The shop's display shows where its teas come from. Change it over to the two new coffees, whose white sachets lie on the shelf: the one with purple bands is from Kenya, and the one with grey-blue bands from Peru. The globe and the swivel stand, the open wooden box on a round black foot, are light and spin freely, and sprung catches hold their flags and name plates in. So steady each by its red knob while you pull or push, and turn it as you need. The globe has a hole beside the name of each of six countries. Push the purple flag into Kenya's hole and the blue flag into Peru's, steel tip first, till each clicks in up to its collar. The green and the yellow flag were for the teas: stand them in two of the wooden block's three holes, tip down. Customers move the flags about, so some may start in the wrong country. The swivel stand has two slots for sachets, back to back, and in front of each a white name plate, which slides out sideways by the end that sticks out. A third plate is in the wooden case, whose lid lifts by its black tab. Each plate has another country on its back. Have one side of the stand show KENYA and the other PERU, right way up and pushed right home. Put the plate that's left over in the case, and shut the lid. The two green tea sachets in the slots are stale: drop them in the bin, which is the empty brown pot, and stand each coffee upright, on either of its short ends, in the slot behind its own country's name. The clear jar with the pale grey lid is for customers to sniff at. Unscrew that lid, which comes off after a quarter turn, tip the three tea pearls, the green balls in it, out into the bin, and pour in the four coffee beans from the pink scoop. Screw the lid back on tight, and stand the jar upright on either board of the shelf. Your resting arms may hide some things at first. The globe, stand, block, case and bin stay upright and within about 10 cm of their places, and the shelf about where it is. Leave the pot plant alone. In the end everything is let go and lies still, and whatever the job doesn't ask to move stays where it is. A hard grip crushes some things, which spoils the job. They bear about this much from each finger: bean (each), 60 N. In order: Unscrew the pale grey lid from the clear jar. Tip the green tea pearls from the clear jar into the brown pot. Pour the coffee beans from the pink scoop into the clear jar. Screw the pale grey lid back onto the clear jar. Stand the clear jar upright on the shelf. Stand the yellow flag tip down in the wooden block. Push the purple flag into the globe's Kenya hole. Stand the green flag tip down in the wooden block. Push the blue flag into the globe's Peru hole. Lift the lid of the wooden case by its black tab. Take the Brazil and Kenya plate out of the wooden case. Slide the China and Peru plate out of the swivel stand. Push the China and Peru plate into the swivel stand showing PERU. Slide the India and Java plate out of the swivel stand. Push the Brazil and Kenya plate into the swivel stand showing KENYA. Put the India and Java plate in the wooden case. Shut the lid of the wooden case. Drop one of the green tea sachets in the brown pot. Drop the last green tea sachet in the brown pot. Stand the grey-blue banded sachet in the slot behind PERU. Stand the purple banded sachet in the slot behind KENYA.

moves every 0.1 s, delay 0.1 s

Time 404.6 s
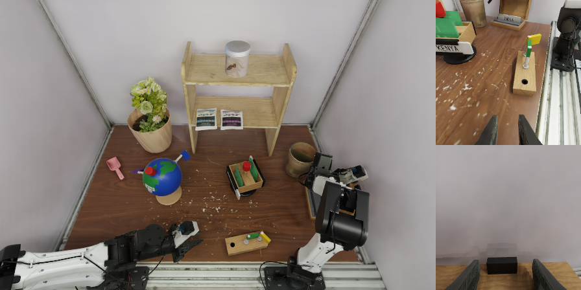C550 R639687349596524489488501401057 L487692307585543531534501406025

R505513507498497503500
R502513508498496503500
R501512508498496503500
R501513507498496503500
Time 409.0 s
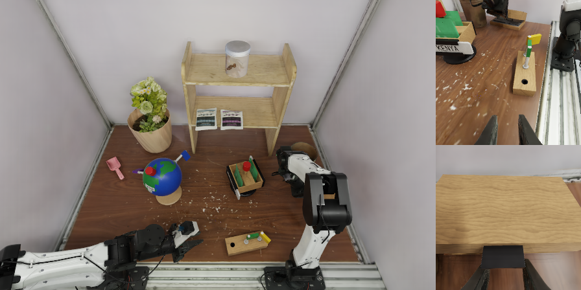C550 R597708354564576491489497401036 L487692307585543531534501406025

R504505507504499498500
R510499505503499496500
R512494505503499494500
R514489506503499492500
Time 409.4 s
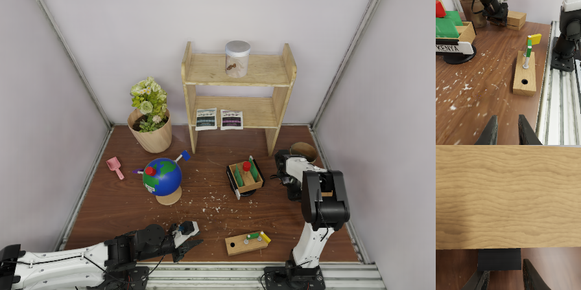C550 R594715353558581491489497401036 L487692307585543531534501406025

R514485507503499491500
R514484507503499491500
R514484507503498491520
R514484507503498491520
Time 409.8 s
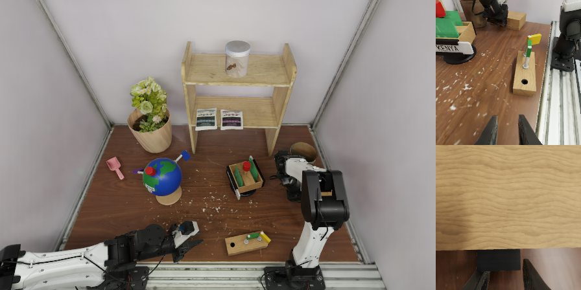C550 R594716353558581491489496401039 L487692307585543531534501406025

R513484506503499491512
R513484505503499492500
R511486505503499493500
R508487505503499495500
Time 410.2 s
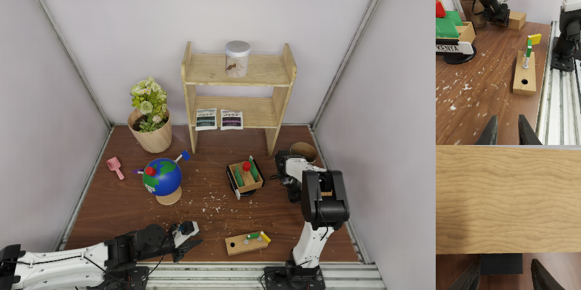C550 R595715354561579492490497401055 L487692307585543531534501406025

R501487502502500496500
R495487499500500498500
R488484498
R483480496
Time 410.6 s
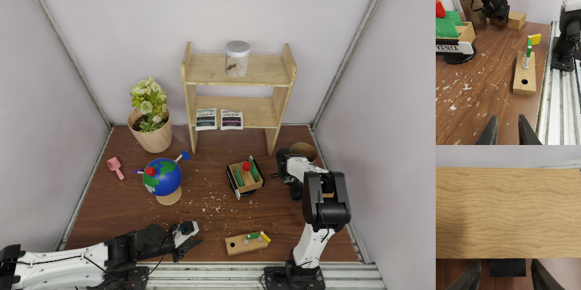C550 R597711355564577494490500400055 L487692307585543531534501406025

R481482498
R484486499500500501500
R490494496
R494498494
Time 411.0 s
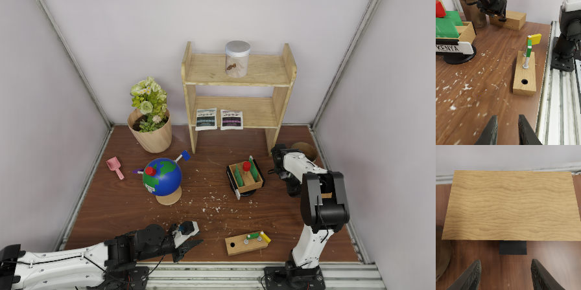C550 R593706357564576495491501400055 L487692307585543531534501406025

R495500494
R495500495
R495500496
R495500496
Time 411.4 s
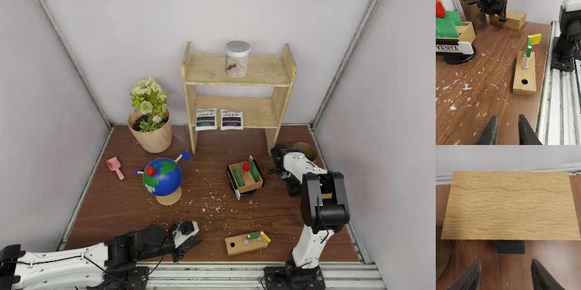C550 R593705357564576495491501400055 L487692307585543531534501406025

R495500496
R496501497
R497501498
R498501499
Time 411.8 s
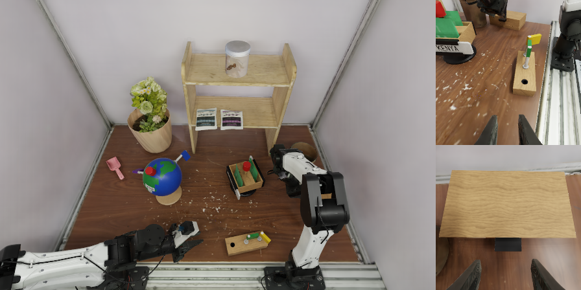C550 R592705356564576494491500400055 L487692307585543531534501406025

R498502500
R498502500
R498502500
hold
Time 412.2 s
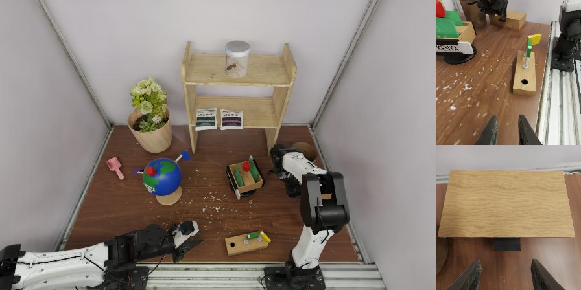C550 R592705355564576494490500400055 L487692307585543531534501406025

hold
hold
hold
R498499501498496501500
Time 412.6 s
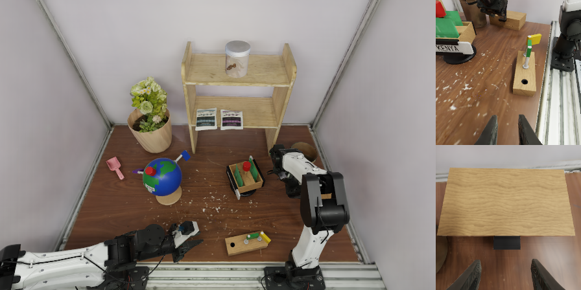C550 R591705355564577494491500400055 L487692307585543531534501406025

R495498501496493502500
R490493502495485504500
R485489503494479505500
R482485504494475506500
R481487503493473506500
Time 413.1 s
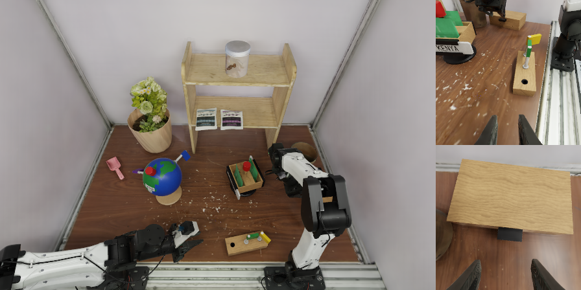C550 R588702356561579500503497400055 L487692307585543531534501406025

R481489503493472506500
R480490503493472506500
R480490504494471506500
R479490504495471505500
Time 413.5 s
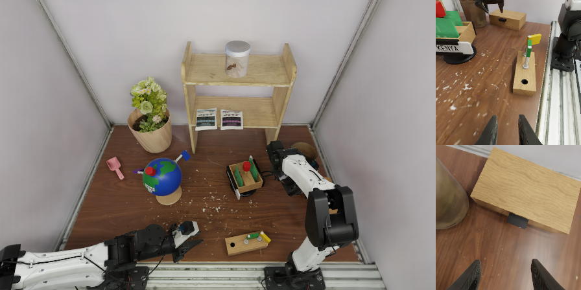C550 R582697357554583511529494405055 L487692307585543531534501406025

R479490504496470505500
R478490505497470505500
R478490506498470505495
R478490507499470505495
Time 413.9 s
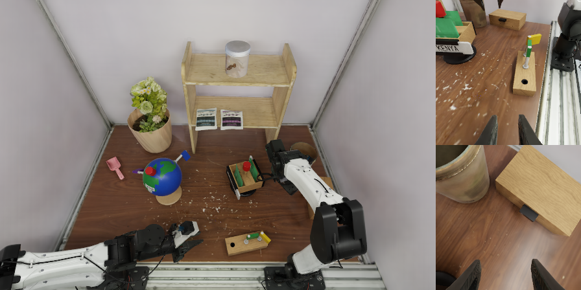C550 R576692357545586522554493416054 L487692307585543531534501406025

R477490507500470504495
R477490507501470504495
R476490508502470504495
R476490509502470504495
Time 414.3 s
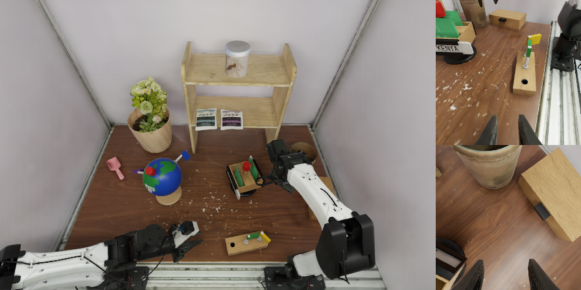C550 R570687357534589532575495434047 L487692307585543531534501406025

R475490509503469504495
R475490510504469504495
R474490510505469503500
R474489511506469503500
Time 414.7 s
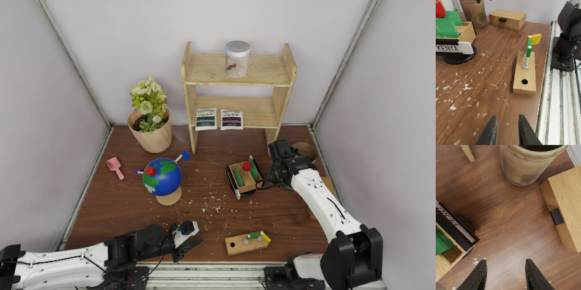C550 R564684357520589540590499456041 L487692307585543531534501406025

R474490512507469502500
R475490512507469502500
R475491514508469502500
R474491516509469502500
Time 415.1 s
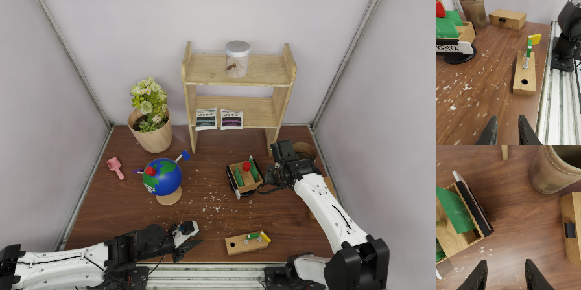C550 R558681358506588546598503483041 L487692307585543531534501406025

R474494518510470501500
R475496520511470500500
R481497518510478500500
R484499519509482500500
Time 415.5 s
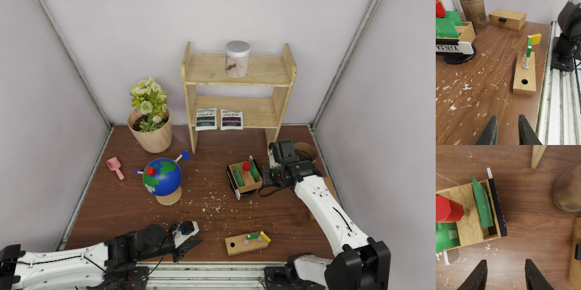C550 R552680360493587550600503509041 L487692307585543531534501406025

R487501519509485500500
R488503519508486500500
R489505518507488500500
R491506518506491500500
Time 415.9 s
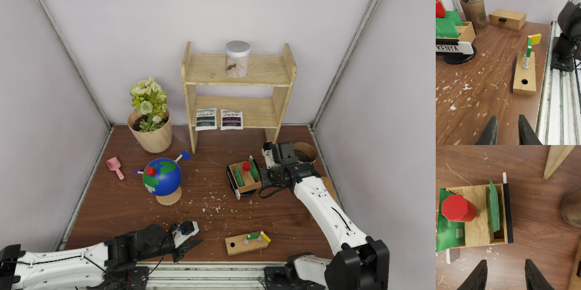C550 R549681362487585552598501522041 L487692307585543531534501406025

R492508517504493500500
R494509515503495500500
R495508514503496501500
R496505512503497501500
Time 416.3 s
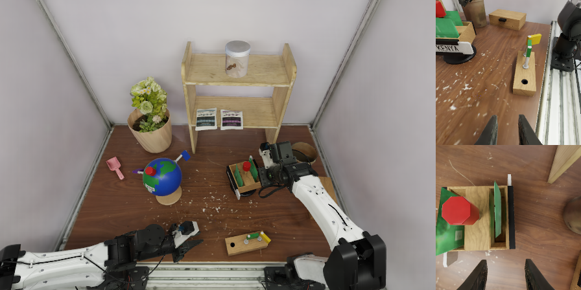C550 R548683363486585551596500526041 L487692307585543531534501406025

R496503512504497501500
R496502512504497501500
R496502511504498502500
R496502511503498502500
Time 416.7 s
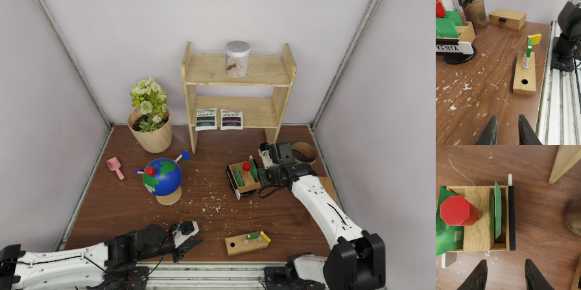C550 R548684364486584552596499528041 L487692307585543531534501406025

R496502509503498501500
R497499508503498501500
R498498505
R500498503
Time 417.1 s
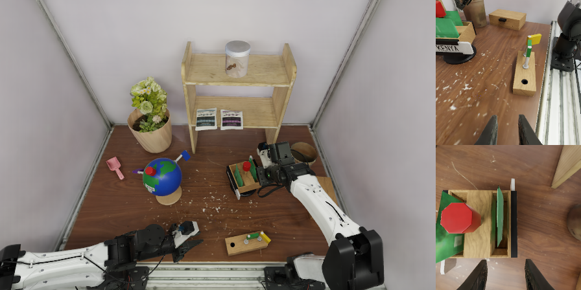C550 R546684366484583553596500530041 L487692307585543531534501406025

hold
hold
R501501499
R501501499
R501501498
R501501499
R501501499
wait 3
R498504505501501501500
R495507512503501501500
R493515517504501502500
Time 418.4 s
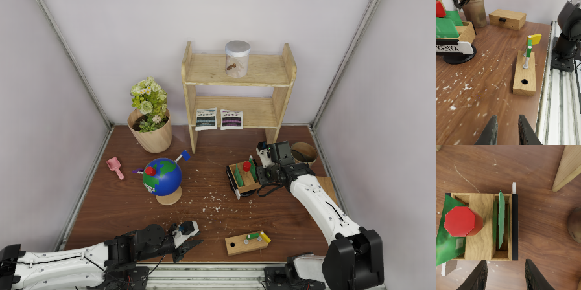C550 R546685367483583554595500531041 L487692307585543531534501406025

R492519521504501502500
R494518518503501501500
R494514515502501501500
R496505511503501501500
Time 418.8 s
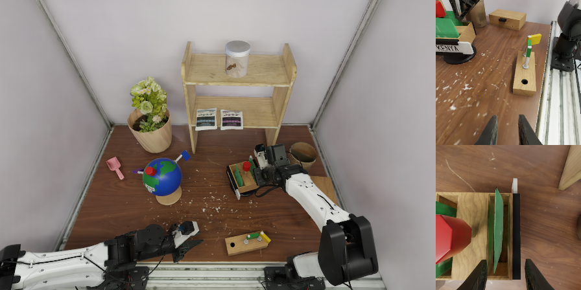C550 R545693370483583553595500530041 L487692307585543531534501406025

R497500508503501501500
R497497506503501501500
R498497505
R498498504
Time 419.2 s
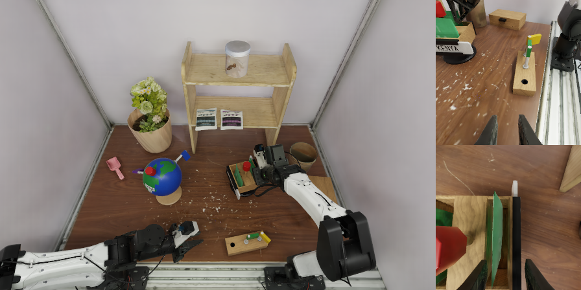C550 R545694372483583554595500530041 L487692307585543531534501406025

R498498503
R498499503501500500495
R498499502501500500495
R499500501500500500490
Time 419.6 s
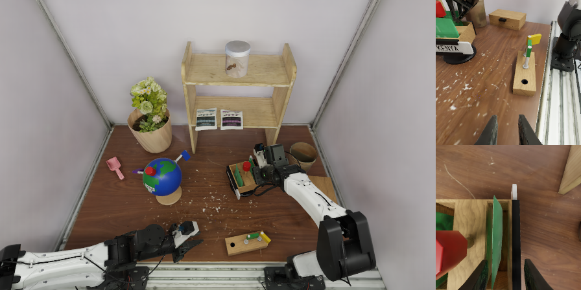C550 R544693372483582555596500529038 L487692307585543531534501406025

R499499500501500500490
R499499500500500500490
R499499500500500500490
R500499500500500500490
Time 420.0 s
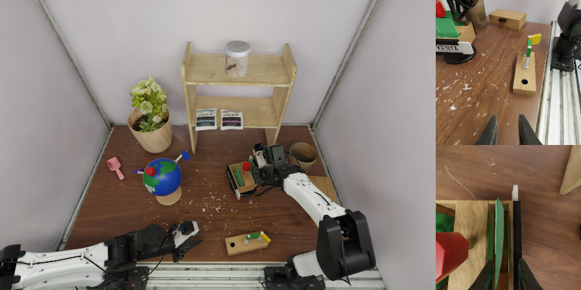C550 R544693372482582555596501529024 L487692307585543531534501406025

R500499500500500500490
R500499500500500500491
R500499500500500500493
R500499500500500500494
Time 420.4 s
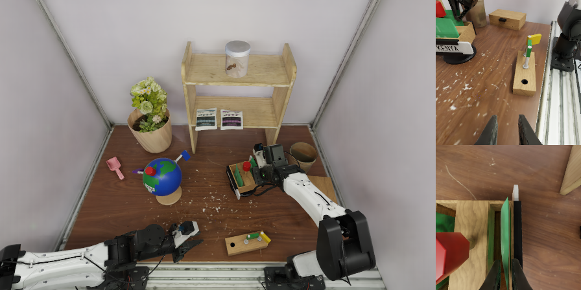C550 R544693372482582555596501529010 L487692307585543531534501406025

R500499500500500500495
R501499500500500500495
R501500500500500500495
hold
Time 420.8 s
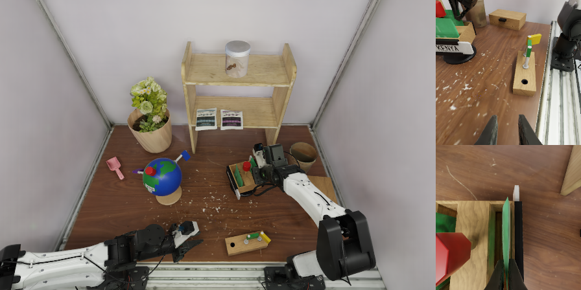C550 R544693373482582555595501530004 L487692307585543531534501406025

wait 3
R501497497499500499505
R502494495497500499500
R502484494497500499500
R502474494497500499500
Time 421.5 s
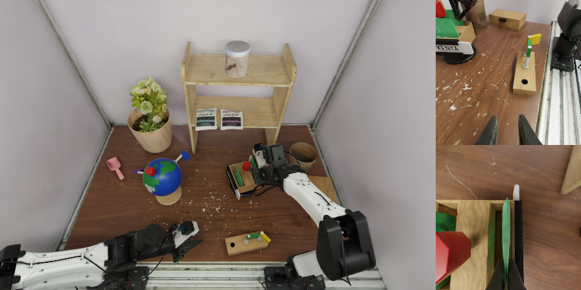C550 R544693372482582554595501530003 L487692307585543531534501406025

R501463497
R501457498
R501461499502500500500
R501469499502500500500
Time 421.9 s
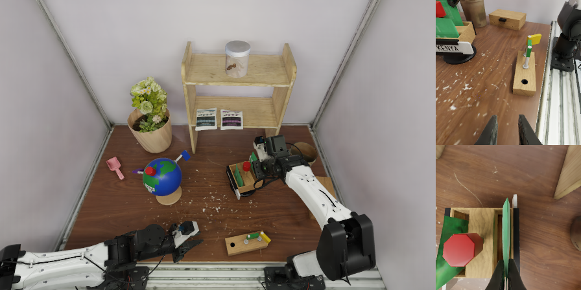C550 R543682373482582554595501530003 L487692307585543531534501406025

R501484497
R501490497
R501493498
R501493499
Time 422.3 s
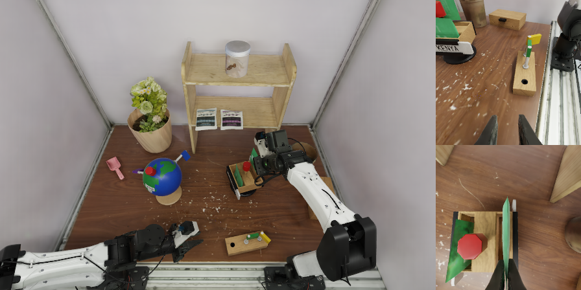C550 R543678373482583554595501530003 L487692307585543531534501406025

R501492500
R501492500
R501492501
R501493500
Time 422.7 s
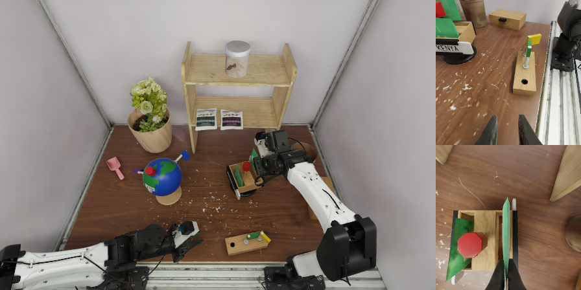C550 R543678373482583553596501530003 L487692307585543531534501406025

R501495500
R500497500
hold
hold
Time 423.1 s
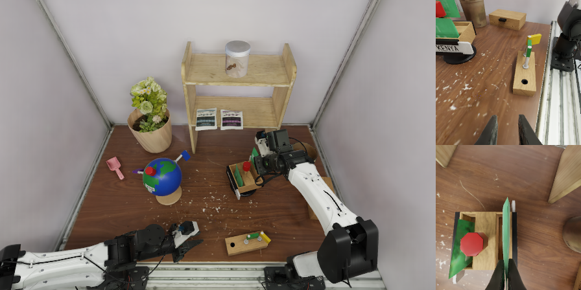C550 R544676373482582555596501529003 L487692307585543531534501406025

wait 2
R509499503500503499500
R518497507500506498500
R528492513500510497500
R537490518500513497500
R539491519499514496500
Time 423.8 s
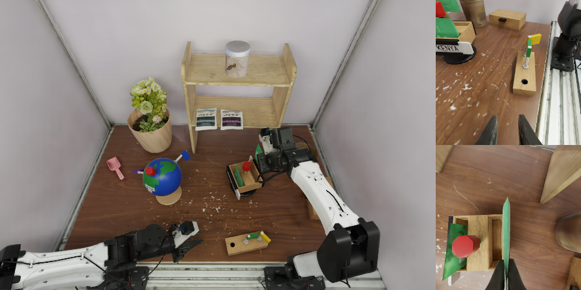C550 R549673375487581558597499524003 L487692307585543531534501406025

R540496518498515496500
R540497517497515496500
R542496517497516497500
R531500512497512498500
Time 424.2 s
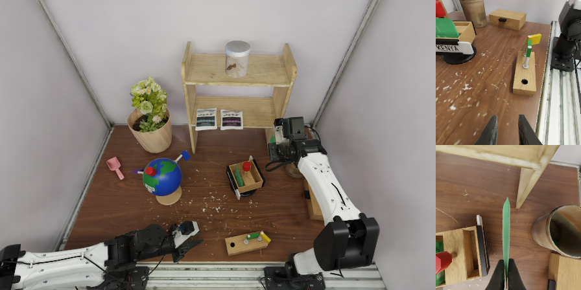C550 R561667381498580560599495509003 L487692307585543531534501406025

R532501510497513498500
R535502508497514498500
R541500511497516498500
R534502509497514498500
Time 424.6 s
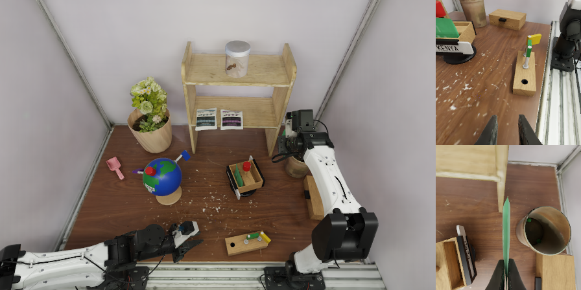C550 R572664385508579560600492497003 L487692307585543531534501406025

R529507507496512498500
R525512504495510499500
R525514504495510499500
R523514504495509499500
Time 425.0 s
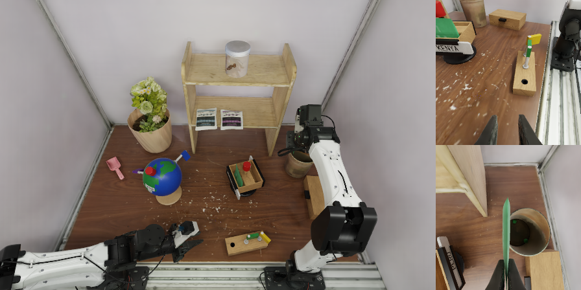C550 R581662387517579558598490486003 L487692307585543531534501406025

R518513504495508499500
R515512504496507500500
R512511503497506500500
R511513502497505500500
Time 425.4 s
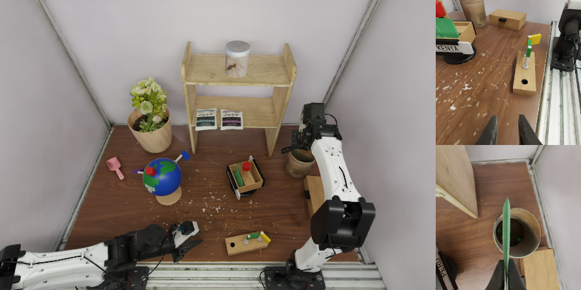C550 R585663388521580556597488480003 L487692307585543531534501406025

R510514503496504500500
R511515504496504501500
R511516505496504501500
R509514503497504501500
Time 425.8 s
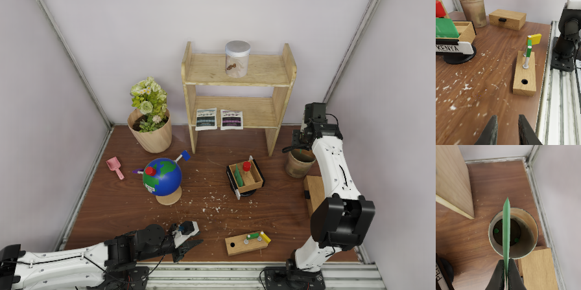C550 R588664389523581554597488478003 L487692307585543531534501406025

R506512503497503501500
R504510502498502501500
R504510502498502500500
R503510502498502500500
R503510502498502500500
R503510502498502501500
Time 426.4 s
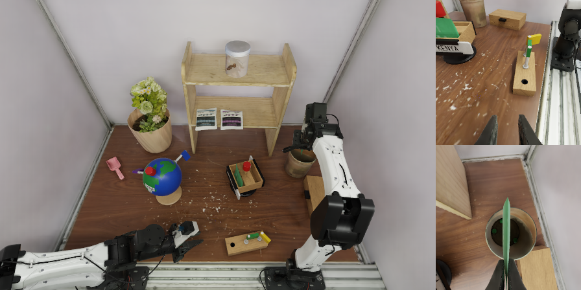C550 R589665389523582553596487477003 L487692307585543531534501406025

R502508502
R502505501
hold
hold
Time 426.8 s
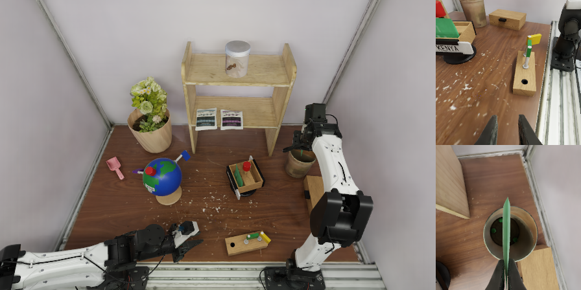C550 R590668389524583551596488475003 L487692307585543531534501406025

hold
R501504504501500499500
R503507507503500499500
R504519508503500499500
R504527507
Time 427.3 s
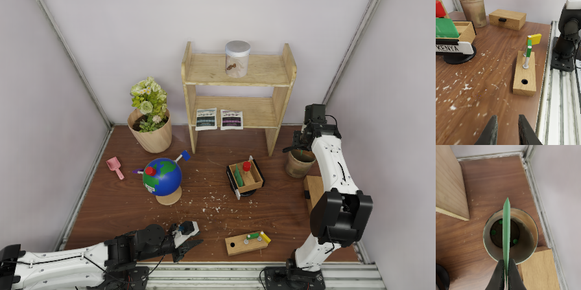C550 R590669390524582552596488475003 L487692307585543531534501406025

R502532505
R500532504
R500525502502499500500
R499516501502499500500
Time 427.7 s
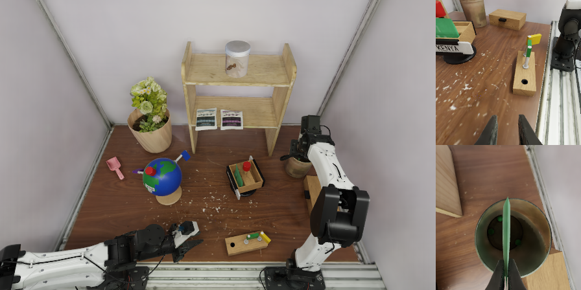C550 R591683389524584549596487475003 L487692307585543531534501406025

R500502503503499500500
R499499503
R499497501502499500529
R498497501501499500529
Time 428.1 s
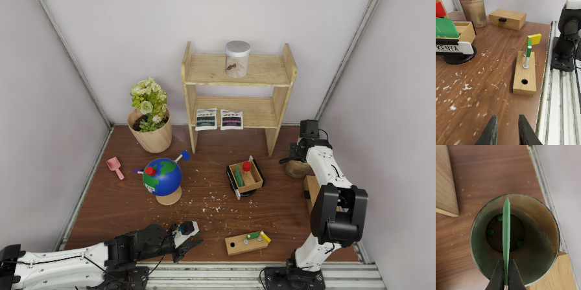C550 R591686390524583550596487474008 L487692307585543531534501406025

R498498499501499500518
R498498499
R498498499
R498497499
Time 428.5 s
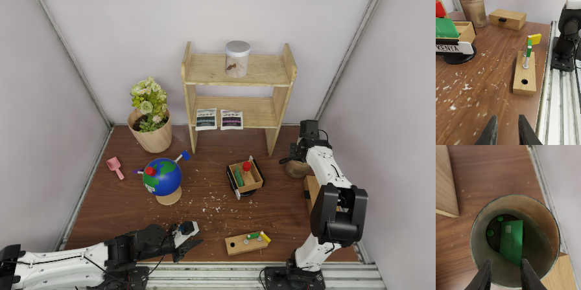C550 R591686390524583551596487474031 L487692307585543531534501406025

R497490497499498500500
R495484493497498500500
R483480486496496500500
R471477480495494500500
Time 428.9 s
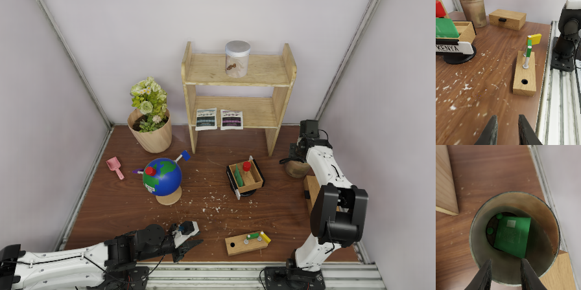C550 R591685389524584549596487475031 L487692307585543531534501406025

R463479474494492499500
R458483472493490499500
R460487472493491499500
R462490471493492500500
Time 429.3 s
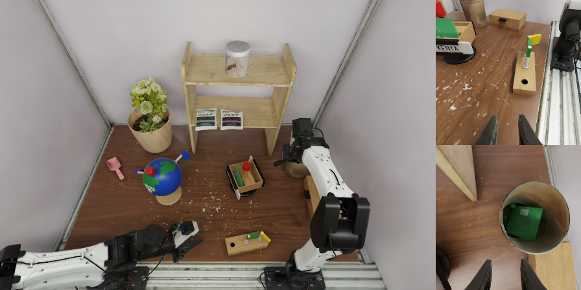C550 R579680383519586548598486485031 L487692307585543531534501406025

R472493477494494500500
R472494476494494500507
R469496475494493501507
R462495472493491501500
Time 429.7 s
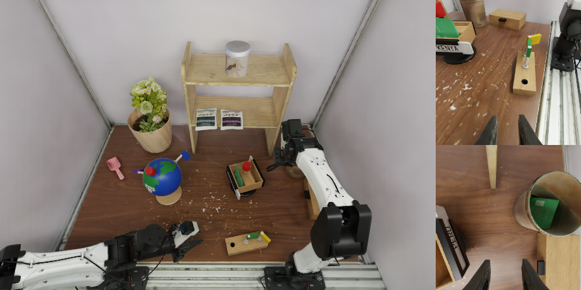C550 R569678377515588545599486494035 L487692307585543531534501406025

R470496476494492501500
R470497476494492502500
R468498476494492503500
R459497473494490504500
